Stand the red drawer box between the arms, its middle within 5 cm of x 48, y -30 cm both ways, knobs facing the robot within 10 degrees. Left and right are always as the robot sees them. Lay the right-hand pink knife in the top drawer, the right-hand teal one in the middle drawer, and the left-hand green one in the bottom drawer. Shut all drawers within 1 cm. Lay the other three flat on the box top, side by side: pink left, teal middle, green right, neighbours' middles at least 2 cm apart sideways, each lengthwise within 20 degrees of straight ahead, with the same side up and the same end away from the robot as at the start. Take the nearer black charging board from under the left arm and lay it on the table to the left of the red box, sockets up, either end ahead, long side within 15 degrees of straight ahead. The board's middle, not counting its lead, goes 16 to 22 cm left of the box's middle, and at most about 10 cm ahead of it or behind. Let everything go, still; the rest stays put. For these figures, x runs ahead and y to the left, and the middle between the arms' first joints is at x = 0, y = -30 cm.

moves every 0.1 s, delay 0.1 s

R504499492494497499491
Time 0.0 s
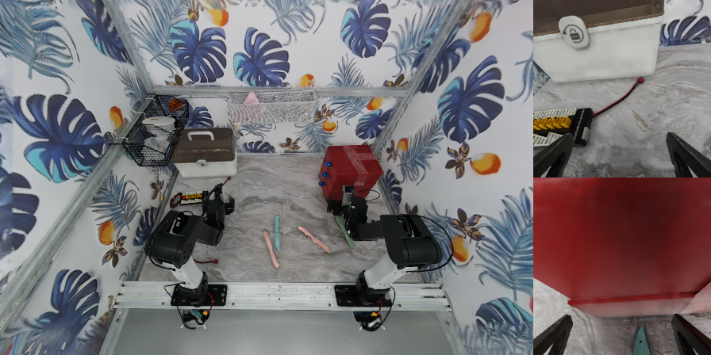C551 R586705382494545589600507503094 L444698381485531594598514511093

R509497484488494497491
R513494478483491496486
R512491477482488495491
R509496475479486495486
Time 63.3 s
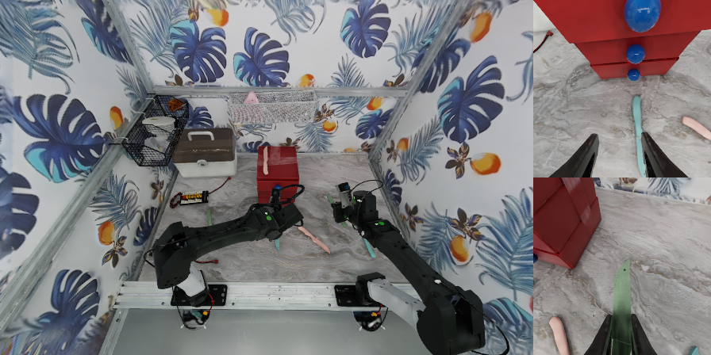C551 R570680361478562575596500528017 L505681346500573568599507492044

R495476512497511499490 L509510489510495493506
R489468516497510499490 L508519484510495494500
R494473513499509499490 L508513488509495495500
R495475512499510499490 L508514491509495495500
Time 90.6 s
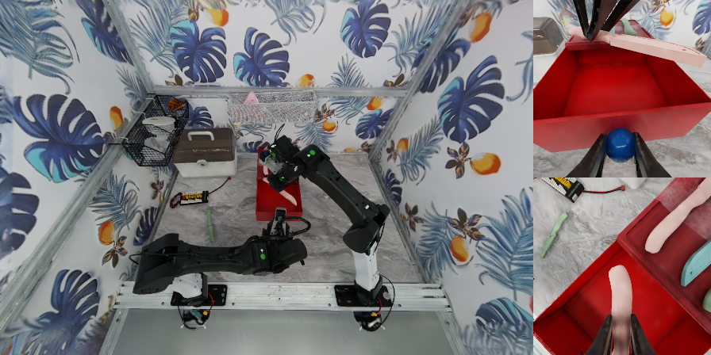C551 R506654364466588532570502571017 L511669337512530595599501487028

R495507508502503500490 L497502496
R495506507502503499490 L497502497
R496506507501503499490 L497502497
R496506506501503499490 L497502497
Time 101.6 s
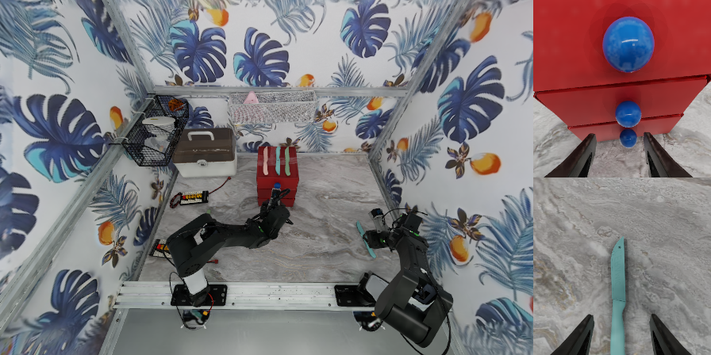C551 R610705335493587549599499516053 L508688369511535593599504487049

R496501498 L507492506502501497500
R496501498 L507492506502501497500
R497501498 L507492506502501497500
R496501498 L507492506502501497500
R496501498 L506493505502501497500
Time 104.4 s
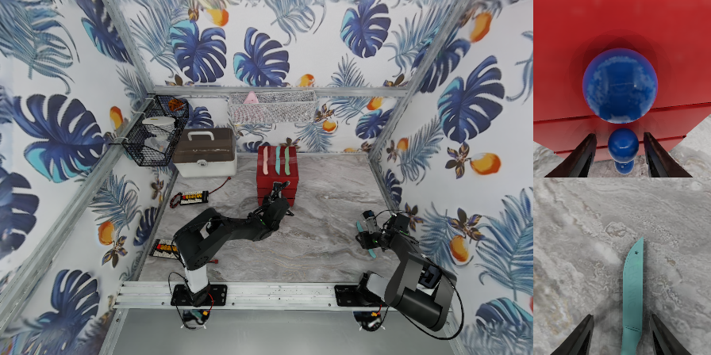C551 R606715339488587547598502521053 L511687377513533593599502485049

R506502503501503498460 L501498504501501499460
R504502501500502499460 L500498503501501499460
R503502500499502499465 L500498502501500499469
R503503499498502500482 L500498502501500500472
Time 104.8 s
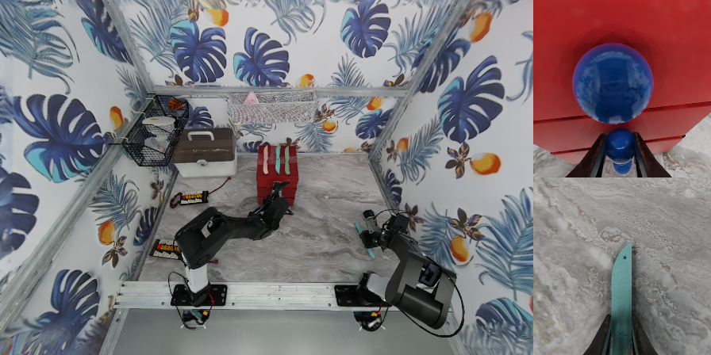C551 R607716340489586549598501521018 L511688378514533593599502485028

R502503499499502500483 L500498502500500500472
R503503499499503500483 L500498502501500500472
R502503499 L500498502
R502503500 L500498502
R502503499 L500498494
R502503499 L500498486
R501488499498502500490 L499499474
R500473500 L497499463
R500465500499501500490 L496499460
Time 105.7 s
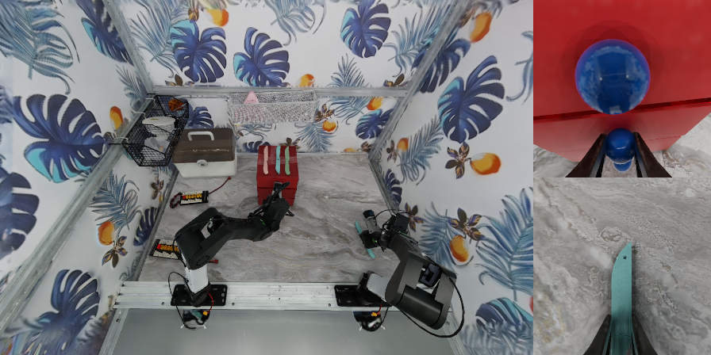C551 R607716340489586549598501521018 L511688377514533593599502485028

R490460503500497499490 L496499459
R478465501498494500490 L496500460
R468469499496491501490 L496500457
R467471499496491500490 L496500457
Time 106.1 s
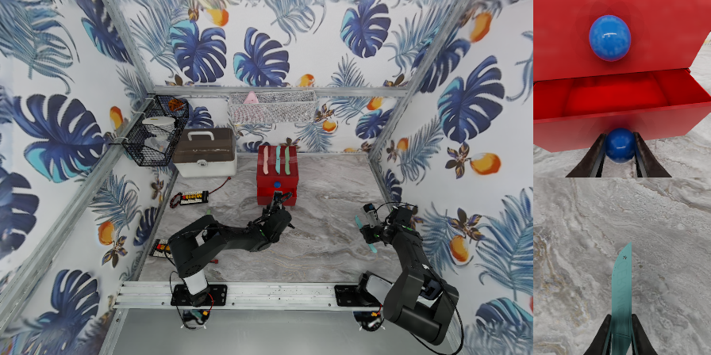C551 R602703341486585550596499528018 L511688365514532594599502485028

R467472500496491500490 L496500457
R467472500497491499490 L496500458
R478479500497495499490 L495500467
R479478501498496499490 L495500468
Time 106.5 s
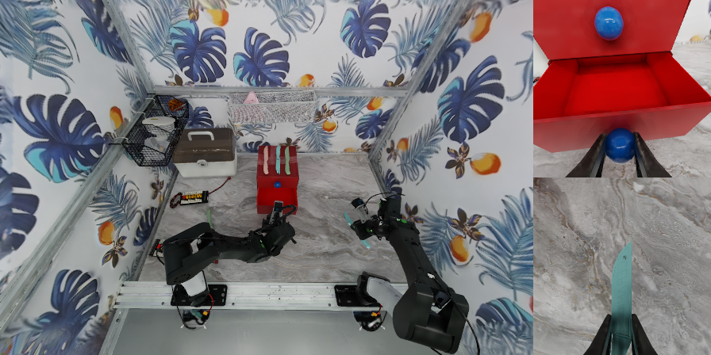C551 R590695342478586546590501543018 L511688354513532594599502485028

R476477502498495498490 L495500467
R469471504499492498490 L494501462
R479476505500495498490 L494500470
R480478505499496499490 L494500474
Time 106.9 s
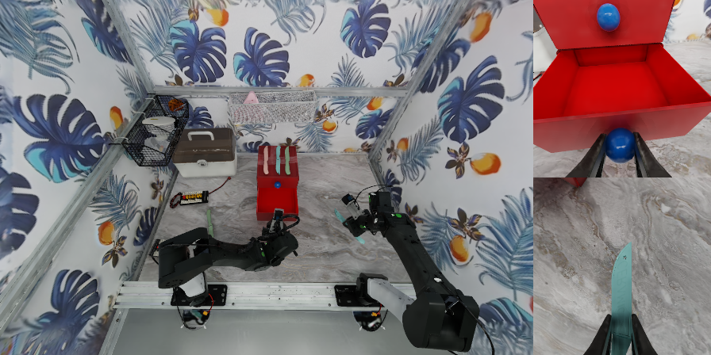C551 R581690342473587542585501552018 L511688347513532594599502486028

R477479504498495498490 L494500477
R469474505498492498490 L494500476
R478478506499494498490 L494500481
R480479506499495498490 L494500486
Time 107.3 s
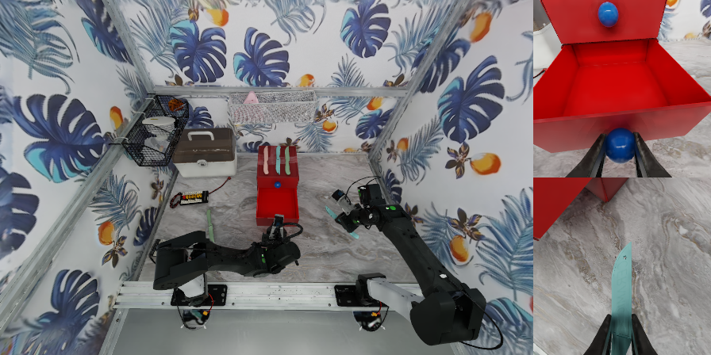C551 R571683343469587538579501562018 L511688341513531594599502486028

R477479505499494498490 L495500491
R469474506500491498490 L495499492
R476478506501494499490 L495499493
R477480506500496499490 L495499493
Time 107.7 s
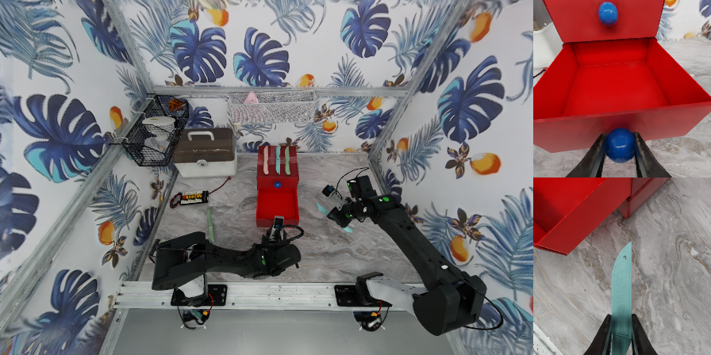C551 R561676345464587534570501572018 L511688339513531594599502486028

R474481506499495498490 L495499493
R466477508499493498490 L495499493
R476481508500496498490 L495499493
R477489511 L495500494
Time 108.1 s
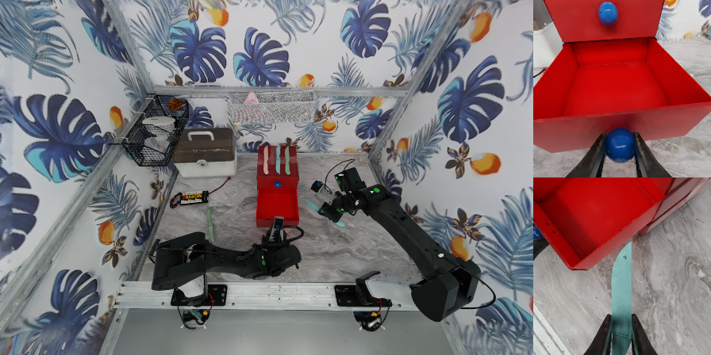C551 R550671346461587529562502579018 L511688338513531594599502485028

R473495513500503498490 L495500497
R466496516500503498490 L496500499
R462495520502504499490 L497500500
R461493525504505500490 L497500500
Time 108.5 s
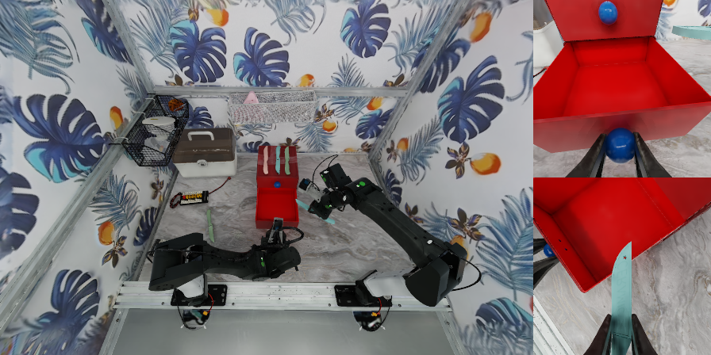C551 R541671347462589525559503581018 L510687337514532594599502485028

R461491526505506501490 L497500500
R460491527505506501490 L497500500
R459492527504506501490 L497500500
R459492527504506501490 L497500500
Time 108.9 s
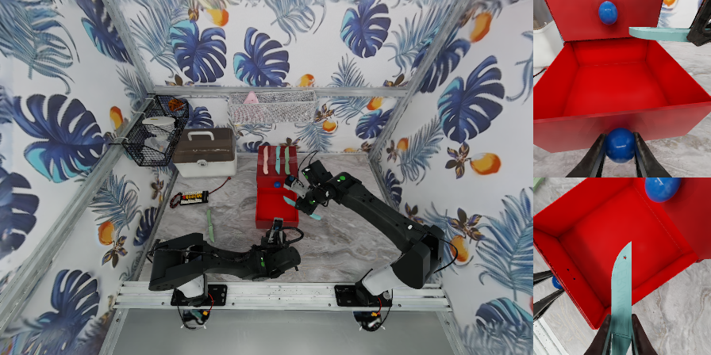C551 R528671352462589525559503581018 L510687337514532594599502485028

R461493526504505501490 L497500500
R465494523504505501490 L498500501
R470494521504505501490
R475494518504505501490
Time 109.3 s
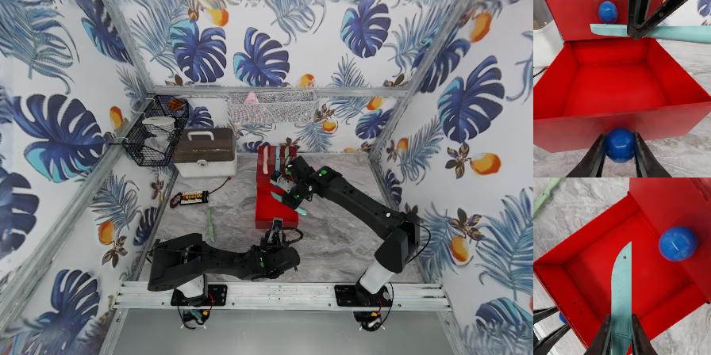C551 R517670356462589525559503581018 L510688337514532594599502485028

R480495516504505501490
R487495513503504501490
R490499512503504500490
R491501511503504500490
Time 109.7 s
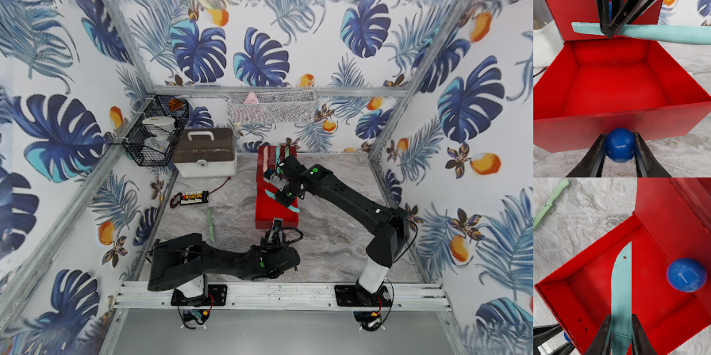C551 R511670359461589526559503580018 L510688337514532594599502485028

R491504511503504500490
R490504511504503501490
R490504512504503501490
R491506512504503501490
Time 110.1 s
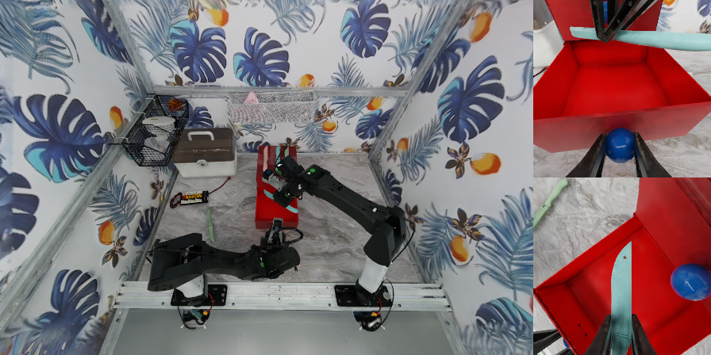C551 R510672359462589525560503580018 L510688337514532594599502485028

R492508510503503500490
R494508509502503499490
R495506508502503499490
R496504508502503499490
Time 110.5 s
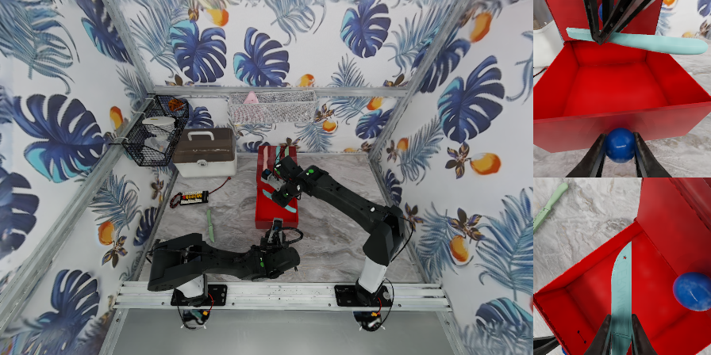C551 R508672360461588527560502580018 L510688337514532594599502485028

R497502508502504500490
R496502508503503500490
R496502508503503500490
R497502508503503500490
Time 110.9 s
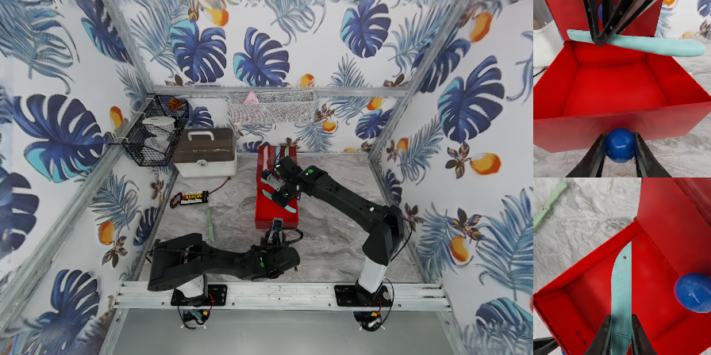C551 R508673360461588526560502580018 L510688337514532594599502485028

R497502508502503499490
R497503507502503499490
R497502507502503499490
R497502507502503499490
R497502507502503499490
R497502507502503499490
R497502507502503499490
R497501507502503500490
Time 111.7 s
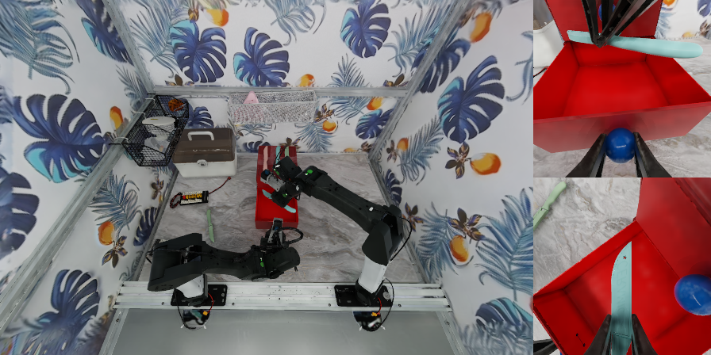C551 R508674360462589527561502580018 L510688337514532594599502485028

R498497506503502501490
R498494505503501502490
R498494504
R498495503
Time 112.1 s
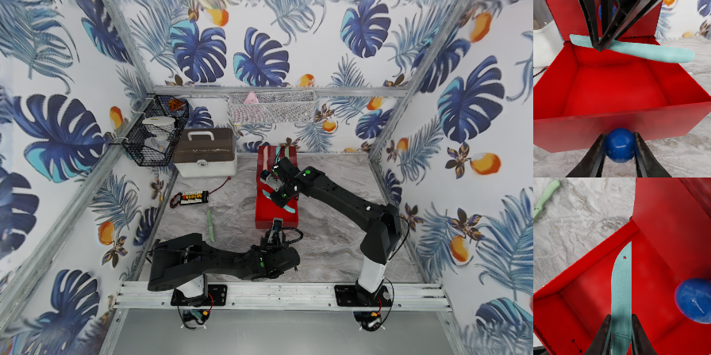C551 R508675361463589528562501579018 L510688337514532594599502485028

R499495502
R499495502
R499495502
R499495502
R499495502
R499495502
R499502504 L500500500500500500522
R498509506502502502490 L500500500500500500522
R499520505 L500500500500500500520
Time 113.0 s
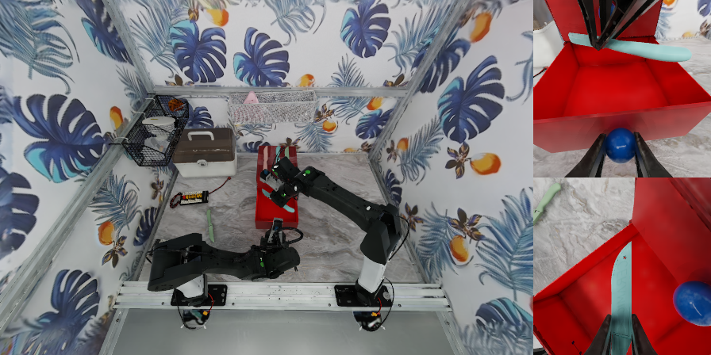C551 R507674362463588529562501579018 L510688337514532594599502485029

R502530502
R502531501 L502500499499500497500
R501524502 L502500499499500497500
R499516504502501502490 L502500500499500497500
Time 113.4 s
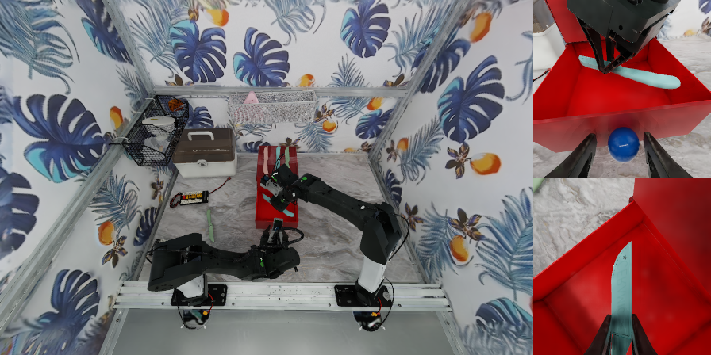C551 R507685362464589528563501578018 L509688337513531594599505485049

R499512504503500503490 L502499500499500496500
R499511503 L502499500499500496500
R501512502 L502499500499500496500
R501508501 L503500499499500496500
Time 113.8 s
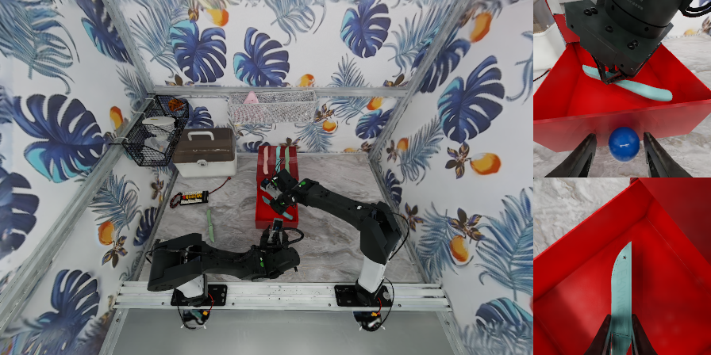C551 R507690362463588529563501578018 L509688337513532594599505485049

R501507502 L503500499499500497500
R502508501 L503500499499500497500
R502509500 L502500500499500496500
R502508500 L502499500499500496500
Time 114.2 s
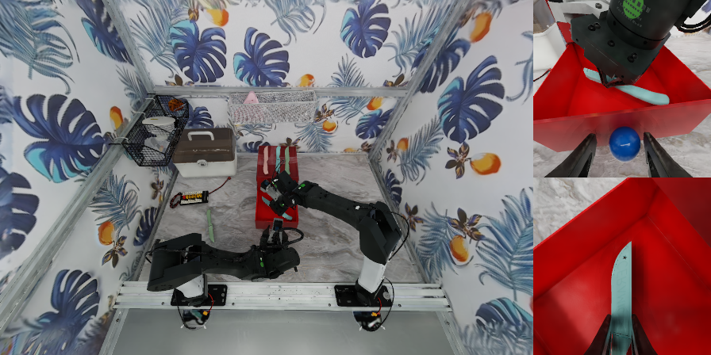C551 R507691363462587530563500578018 L509688337513532594599506485049

R502506500500500500517 L503499500499500496500
R503505500499500499517 L503500500499500496500
R503505500499500499515 L503500500499500496500
R503505499 L503500500499500496500
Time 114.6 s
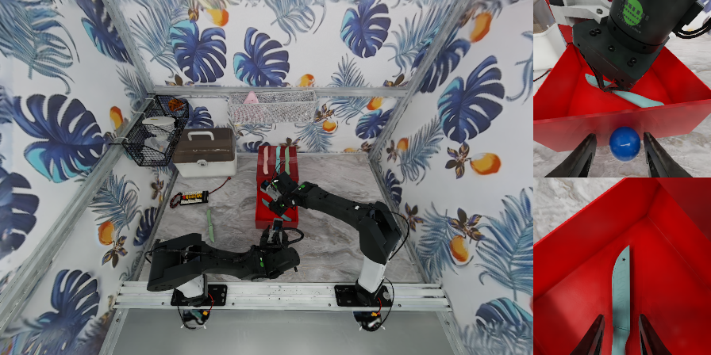C551 R506692363461587531563500578033 L509688337513532594599506485049

R503505499 L503500500499500496500
R503505499 L503500500499500496500
R503505499 L503500500499500496500
R503505499 L503500500499501497500
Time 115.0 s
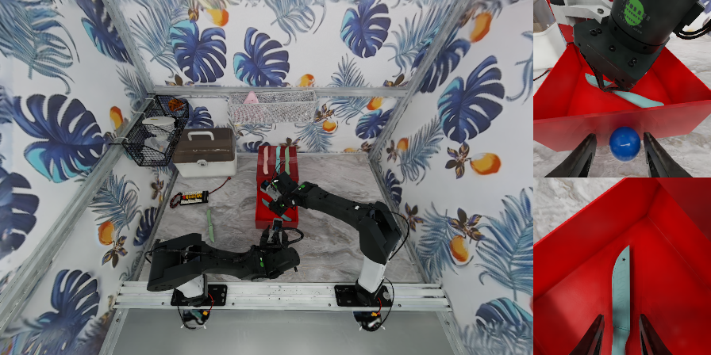C551 R506692363461587531563500578033 L509688337513532594599505485049

R503505499 L503500500
R503505499 L503500500
R503505499 L503500500
R502505498 L503500499
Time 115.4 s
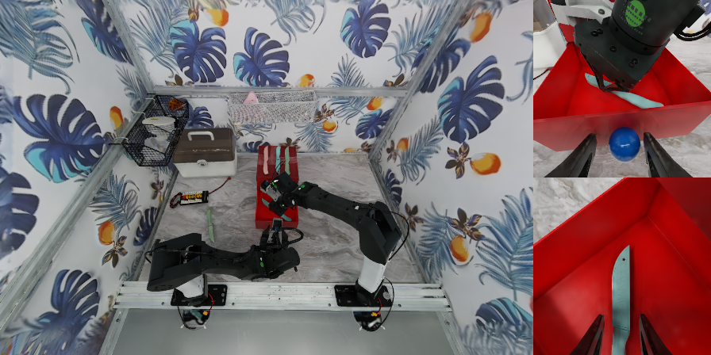C551 R506692363461587531563500578033 L509687337513531594599504485049

R502504498 L503500499
R502504497 L502500500
R502504497
R501504497
R502504498
R502504498
R502504498
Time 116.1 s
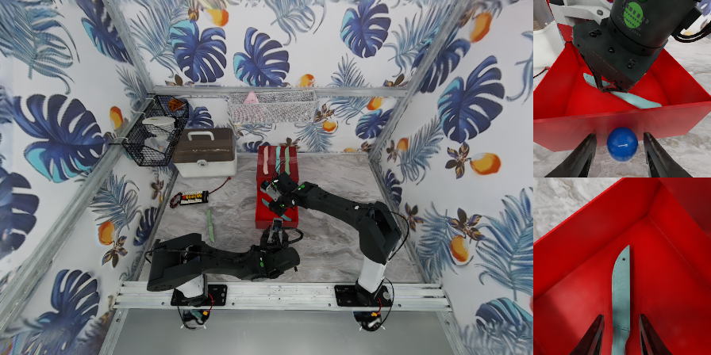C551 R506692363461587531563500578033 L510687337514532594599503485049

R502504498
R502504498
R502504498
R501504498
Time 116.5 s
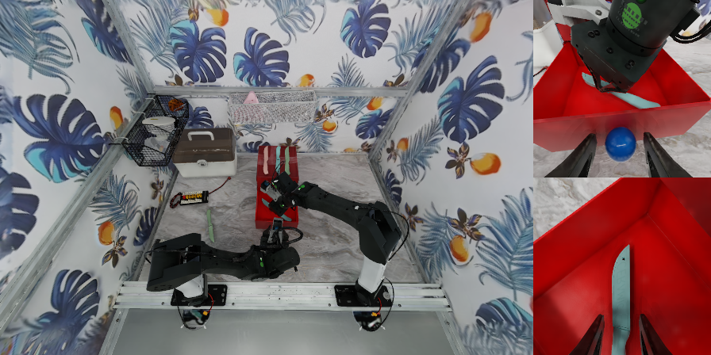C551 R507693363462587531563500578033 L510687337515532594599502484049

R501504498
R501503498
R501503498
R501503498
R502503498
R502503499
R502503499
R501502499
R501502498
R501502498
R501502498
R501502498
R501502499
R501502499
R501486499
R500471499
R500460500
R498449502
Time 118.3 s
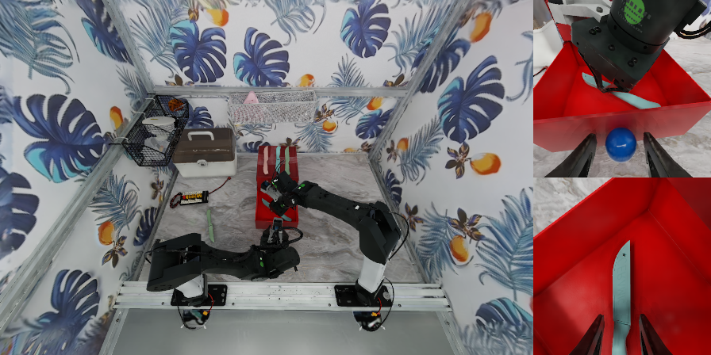C551 R507690362463588530563501578033 L510687337514532594599502484049

R501449499
R504452496
R518464490
R532476485498500498500
